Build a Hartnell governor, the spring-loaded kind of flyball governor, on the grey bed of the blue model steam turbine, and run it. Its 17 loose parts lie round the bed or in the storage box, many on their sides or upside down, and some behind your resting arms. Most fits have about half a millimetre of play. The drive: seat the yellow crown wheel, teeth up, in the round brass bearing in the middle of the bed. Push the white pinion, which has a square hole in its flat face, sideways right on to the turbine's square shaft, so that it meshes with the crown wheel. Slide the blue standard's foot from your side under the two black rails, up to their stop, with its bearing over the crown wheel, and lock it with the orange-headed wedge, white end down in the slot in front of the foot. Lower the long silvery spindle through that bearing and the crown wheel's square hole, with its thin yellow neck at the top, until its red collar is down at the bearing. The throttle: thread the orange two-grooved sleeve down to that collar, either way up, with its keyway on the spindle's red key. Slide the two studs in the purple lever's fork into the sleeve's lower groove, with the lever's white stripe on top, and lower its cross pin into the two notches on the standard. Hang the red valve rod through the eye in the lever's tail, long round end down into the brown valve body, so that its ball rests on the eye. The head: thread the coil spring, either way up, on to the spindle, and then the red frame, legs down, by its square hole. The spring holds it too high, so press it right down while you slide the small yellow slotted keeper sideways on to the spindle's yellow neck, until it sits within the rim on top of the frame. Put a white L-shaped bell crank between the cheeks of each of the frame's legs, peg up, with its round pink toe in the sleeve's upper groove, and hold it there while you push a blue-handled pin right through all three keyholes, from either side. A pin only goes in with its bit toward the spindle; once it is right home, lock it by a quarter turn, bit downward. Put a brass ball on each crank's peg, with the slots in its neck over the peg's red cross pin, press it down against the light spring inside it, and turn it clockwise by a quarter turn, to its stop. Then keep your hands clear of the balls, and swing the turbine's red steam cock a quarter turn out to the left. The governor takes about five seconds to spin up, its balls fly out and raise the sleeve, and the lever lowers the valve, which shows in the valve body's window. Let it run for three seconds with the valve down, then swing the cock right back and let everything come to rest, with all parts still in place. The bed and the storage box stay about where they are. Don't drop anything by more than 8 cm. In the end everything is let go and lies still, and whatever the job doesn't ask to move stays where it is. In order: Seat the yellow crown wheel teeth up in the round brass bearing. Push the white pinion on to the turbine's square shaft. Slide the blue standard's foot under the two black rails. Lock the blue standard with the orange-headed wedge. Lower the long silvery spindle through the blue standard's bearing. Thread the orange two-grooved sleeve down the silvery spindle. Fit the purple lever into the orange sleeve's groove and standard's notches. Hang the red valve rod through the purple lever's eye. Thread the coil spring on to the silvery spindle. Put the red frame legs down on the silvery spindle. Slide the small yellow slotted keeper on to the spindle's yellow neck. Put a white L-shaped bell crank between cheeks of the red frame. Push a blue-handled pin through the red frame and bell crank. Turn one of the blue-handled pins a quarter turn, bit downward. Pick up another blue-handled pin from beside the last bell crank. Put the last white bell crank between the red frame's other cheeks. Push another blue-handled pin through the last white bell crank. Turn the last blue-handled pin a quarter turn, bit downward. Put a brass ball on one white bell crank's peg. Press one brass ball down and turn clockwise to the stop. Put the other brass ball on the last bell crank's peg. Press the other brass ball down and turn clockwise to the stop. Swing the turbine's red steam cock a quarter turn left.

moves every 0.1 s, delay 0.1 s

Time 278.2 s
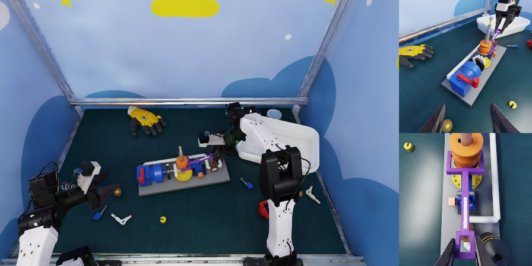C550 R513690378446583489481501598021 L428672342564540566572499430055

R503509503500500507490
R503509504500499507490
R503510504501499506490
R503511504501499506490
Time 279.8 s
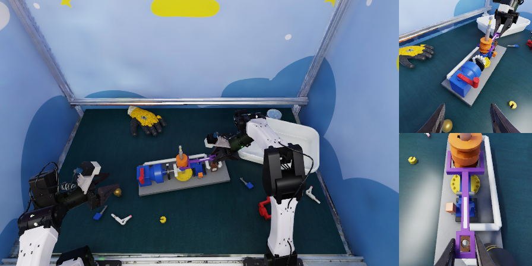C550 R513694378430570487481500598021 L428672342564540566572499430055

R504507501500500496490
R504507501500500496490
R504507501500500496490
R502501501501500493490
R501497500502499489490
R502492501502500485490
R502489501503500483490
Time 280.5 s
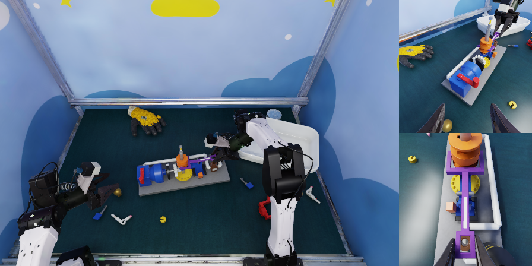C550 R513693379432572487481500598021 L428672342564540566572499430055

R502486500503501482490
R503485500503502483490
R503488500502502487490
R504490500502502491490
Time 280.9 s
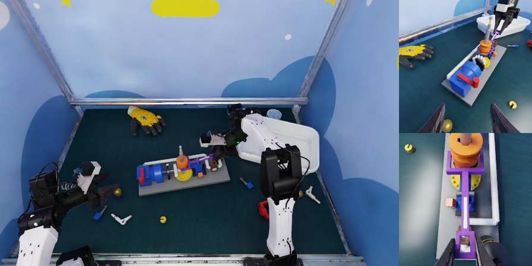C550 R513691379443582488479500598021 L428672342564540566572499430055

R504492500501502495490
R504493500501502496490
R504493500501502496490
R504493500502501496490
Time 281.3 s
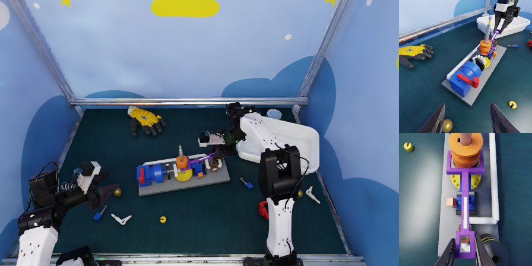C550 R513690379445583488480501598021 L428672342564540566572499430055

R504494500502501497490
R504494500502501498490
R503495500
R503495500
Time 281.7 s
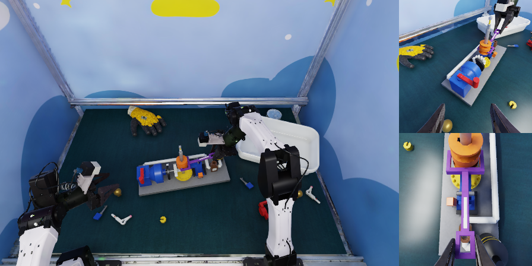C550 R513690379447584488480501598021 L428672342564540566572499430055

R503495500
R502495500
R501495500
R501495500
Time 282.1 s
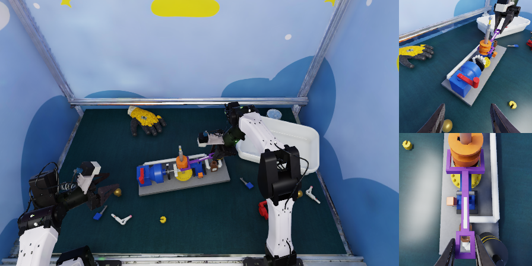C550 R513690379448585489481501598022 L428672342564540566572499430055

R501496500
R501496500
R501496500
R502497500
R503499500
R504501501500501501490
R504502501
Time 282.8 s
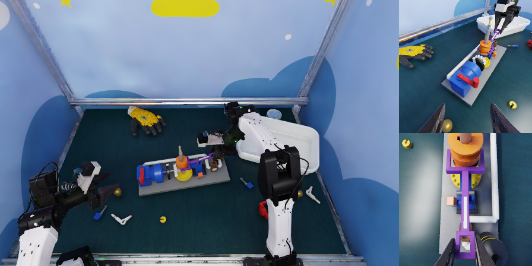C550 R513690378448585489480500598022 L428672342564540566572499430055

R504502501
R504502501499501502490
R503501501
R503501501
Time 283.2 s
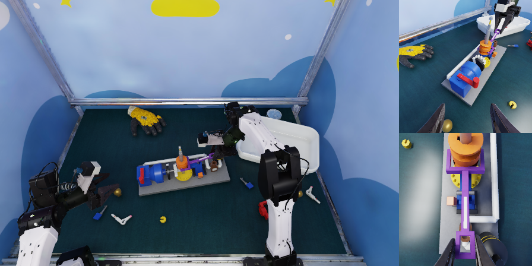C550 R513690378448585489480500598022 L428672342564540566572499430055

R503502501
R502502500
R494503498499499503490
R488504496498497504490
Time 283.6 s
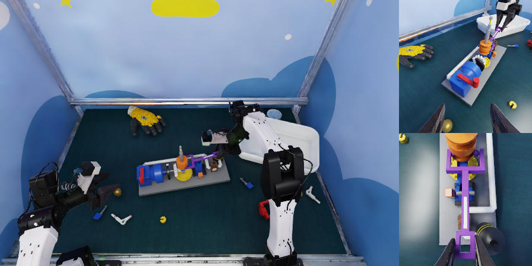C550 R517689380450586492484499599022 L428672342564540566572499430055

R489504497498497504490
R491504497498498503490
R491504497498498503490
R492503498498498503490
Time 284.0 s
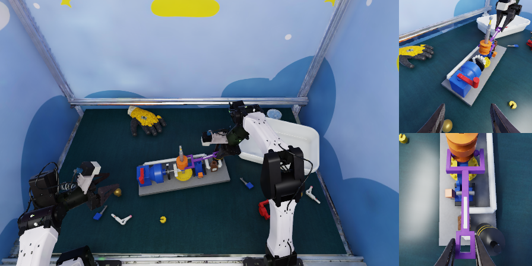C550 R516689380449586492483499599022 L428672342564540566572499430055

R494503499498499502490
R496502500
R498501501
hold
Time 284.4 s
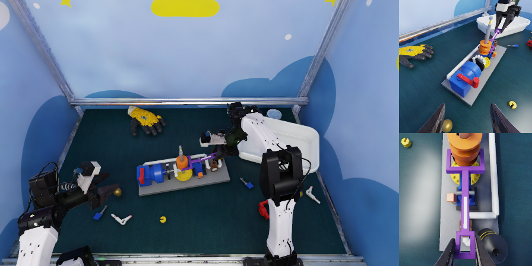C550 R515690379447584490482501598022 L428672342564540566572499430055

hold
hold
hold
hold
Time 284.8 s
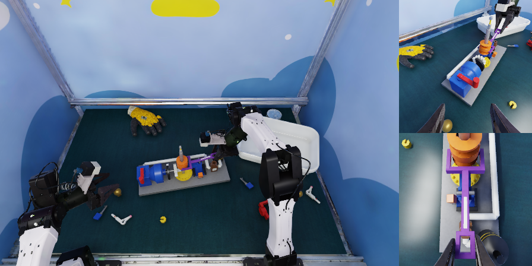C550 R514690379447584489482501598022 L428672342564540566572499430055

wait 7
R499501501501500502490
R497502501501499504490
R497503501501499505490
R497504501501499505490
R497504500500500506490
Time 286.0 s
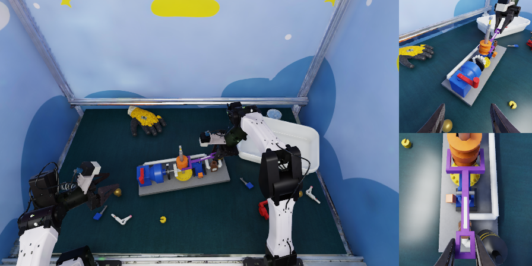C550 R514690379447584489481500598022 L428672342564540566572499430055

R498505500500500506490
R498505501500500506490
R498504501500500507490
R499504501500500506490
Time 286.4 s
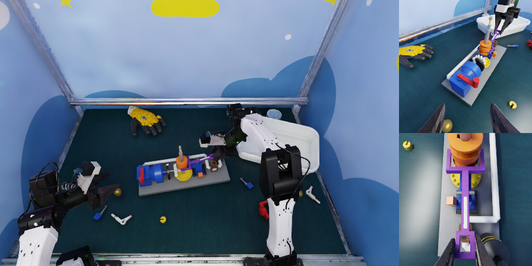C550 R513691379445583489480500598022 L428672342564540566572499430055

R499505501500500507490
R501506500499501506490
R501507500499501505490
R501506500499501504490
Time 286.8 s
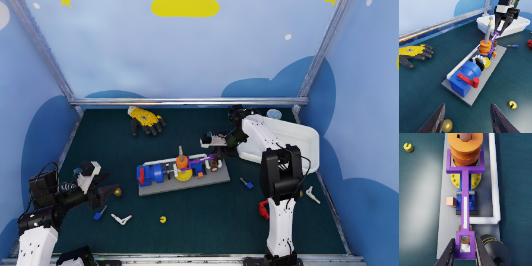C550 R514692379442581488480500598022 L428672342564540566572499430055

R500505500499500503490
R500504500
R500504500
R500504500
R500504500
R500504499
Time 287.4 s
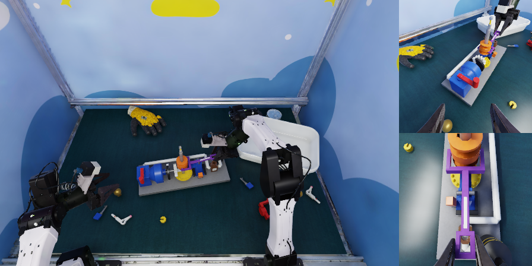C550 R514692379441580488480500598022 L428672342564540566572499430055

R500503499
R499502500
hold
hold
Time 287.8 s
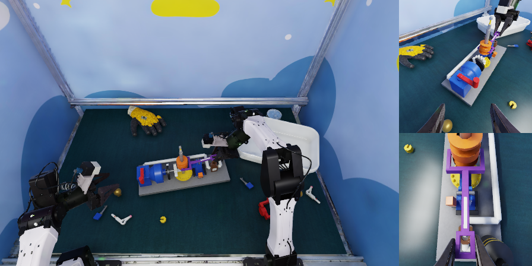C550 R514693379440579488481501598022 L428672342564540566572499430055

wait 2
R500500501501500502490
R500500503501500504490
R499502503501500505490
R499502502501500505490
R499502502501500505490
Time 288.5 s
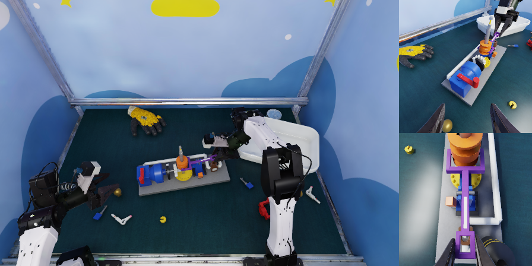C550 R514694379438577487481501598022 L428672342564540566572499430055

R499501502501500504490
R500502502501500503490
R501503501
R501502501
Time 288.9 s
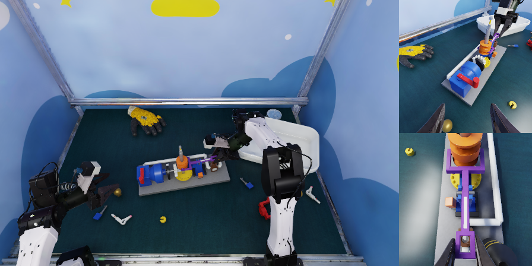C550 R514695379435575487481501598022 L428672342564540566572499430055

hold
hold
hold
R501500501500500500514
R501500501500500500512
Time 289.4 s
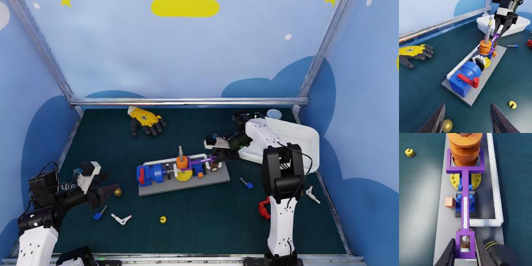C550 R514696379434574487481500598022 L428672342564540566572499430055

R501500501500500499511
hold
R501499498
R501499498
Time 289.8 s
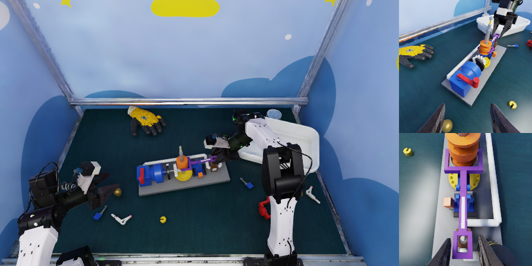C550 R514696379434574488481499598032 L428672342564540566572499430055

R501499499
R501499499
R501499499
hold
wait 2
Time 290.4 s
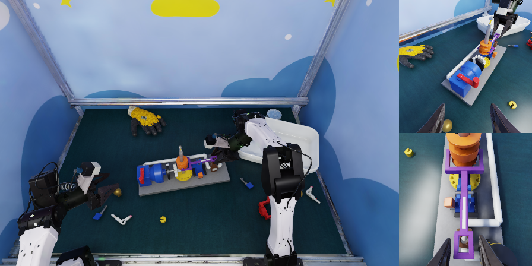C550 R514696379434574487481500598032 L428672342564540566572499430055

hold
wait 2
R508492501
R515484503
R522477504
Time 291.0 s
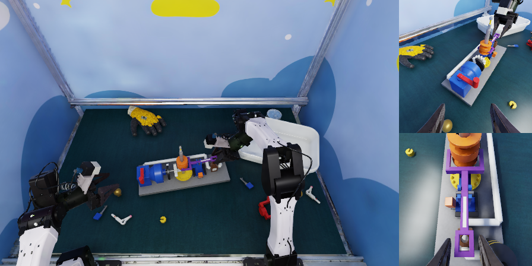C550 R515694379434574487481500598032 L428672342564540566572499430055

R525476502
R531487505497502497500
R535498509496505493500
R539507514495507490500
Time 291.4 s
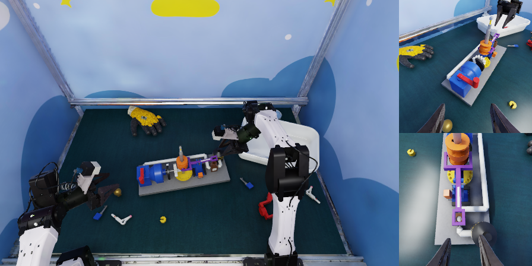C550 R523686384435575491484498599032 L428672342564540566572499430055

R541512515495508488500
R541513516495509487500
R542515515495510487500
R530511509496508490500
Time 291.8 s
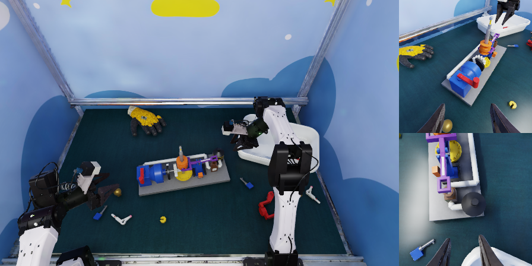C550 R535689391443582495492500600032 L428672342564540566572499430055

R531512508496508490500
R533513510496509490500
R540514514496511488500
R532513509496509491500
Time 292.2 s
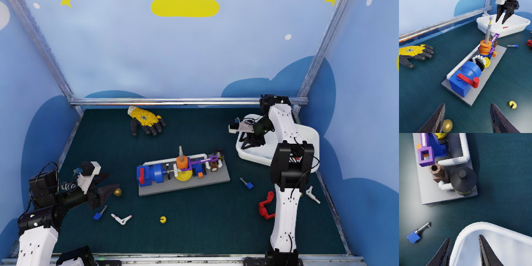C550 R545692395451587498500502600032 L428672342564540566572499430055

R534513507496510490500
R535513507496510490500
R542514511496512488500
R533512507497509491500
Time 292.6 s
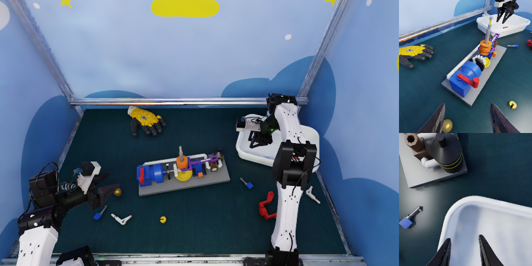C550 R555695399459591501510503599032 L428672342564540566572499430055

R535513504496510491500
R537512503496510490500
R543514507496512488500
R534513504496510491500
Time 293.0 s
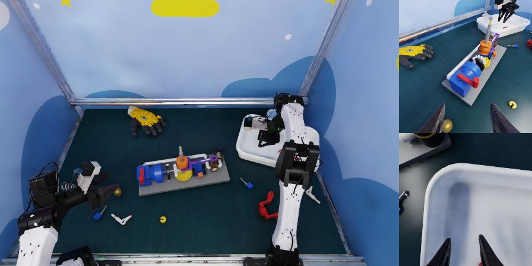C550 R566698402468595503520503598032 L428672342564540566572499430055

R536513501496510491500
R537512500496511490500
R541512503497512489500
R535511502497510491500
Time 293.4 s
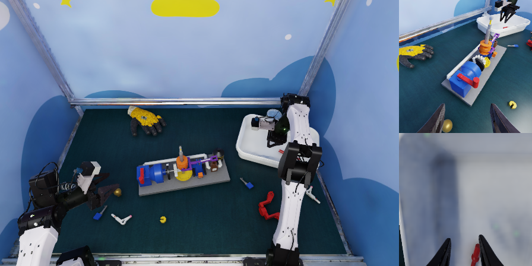C550 R577701404477597504530503595032 L428672342564540566572499430055

R531511499497509492500
R525509498497508493500
R523508498497507493500
R522508499498506494500
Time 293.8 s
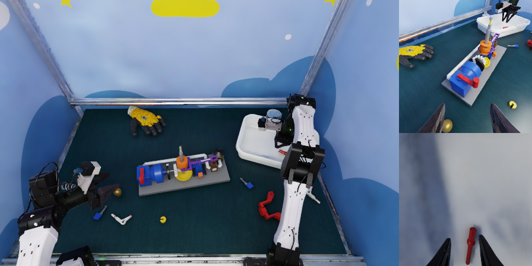C550 R586703404485599504538502593032 L428672342564540566572499430055

R519508499498506495500
R517507498498505496500
R515506499498505496500
R513506500498504496500
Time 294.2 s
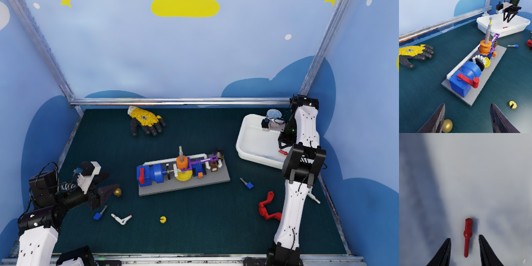C550 R591704405490599504542501591032 L428672342564540566572499430055

R513506499498504496500
R512506498498504497500
R510505497498503498500
R508504498499503498500
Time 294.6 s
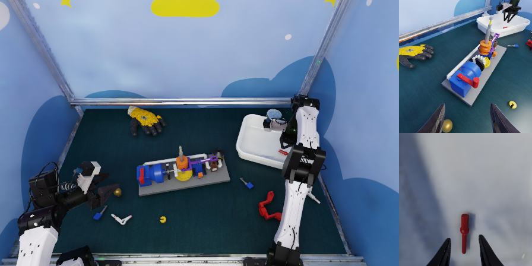C550 R594705405493600503544500590032 L428672342564540566572499430055

R505504498
R504504499
R504502500
R504499502
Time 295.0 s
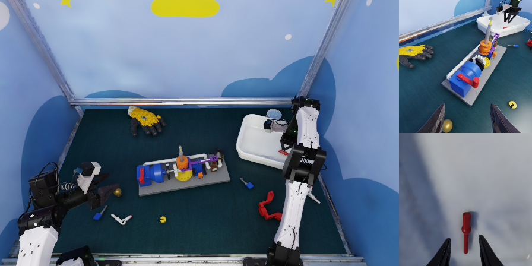C550 R594706404493600501545502589032 L428672342564540566572499430055

R503499502
R503499501
R502498501
R501496500
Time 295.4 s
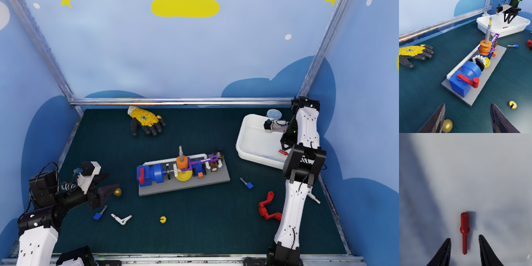C550 R595707404494600502546501589032 L428672342564540566572499430055

R501495501
R500495501
R500495501
R500495501
R500495501
R500496500
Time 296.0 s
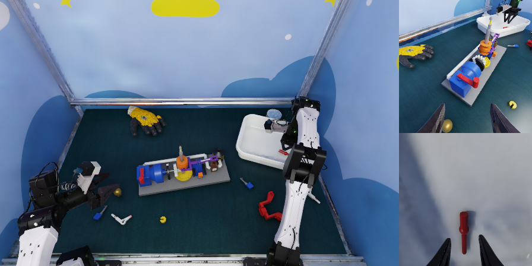C550 R595707404494600502546501589032 L428672342564540566572499430055

R499498499
R499499498
R499499498
R499499498
hold
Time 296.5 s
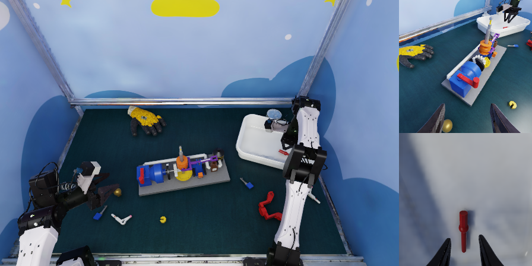C550 R595706404495600503546500589032 L428672342564540566572499430055

hold
R499502500
hold
hold
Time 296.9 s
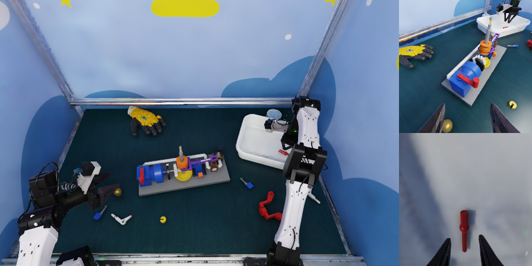C550 R595706404494600503546500589032 L428672342564540566572499430055

hold
R499504501
R498507501
R498510501
R498510502
R499507504503500498500
R500506505503500498500
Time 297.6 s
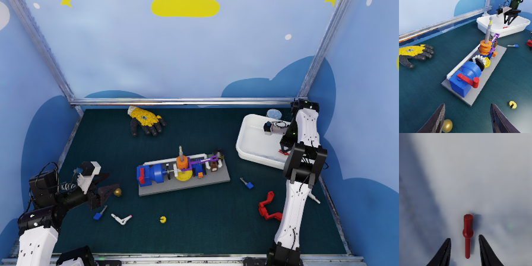C550 R595710403494600500546503589032 L428672342564540566572499430055

R501508506504500498500
R501511507504500498500
R500509505502500498500
R501508507503500498500
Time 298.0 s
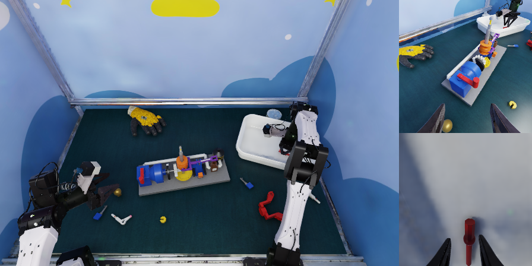C550 R595713402494600501546502589032 L428672342564540566572499430055

R501507507503500498500
R500510505
R499509504
R499508505
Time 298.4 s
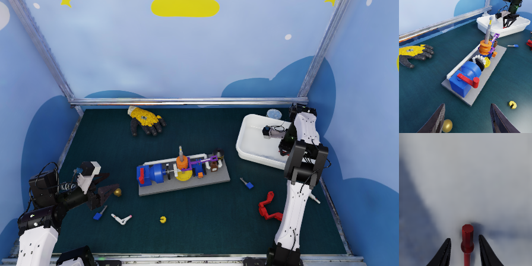C550 R595716403495600501546501589032 L428672342564540566572499430055

R499508505
R499506505
R499504504
R498501503
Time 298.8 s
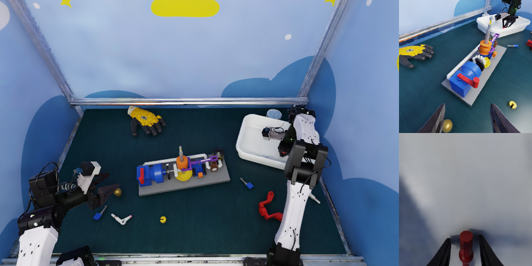C550 R595718403495600502546500589032 L428672342564540566572499430055

R498501502
R498500502
R498500502
R498500502
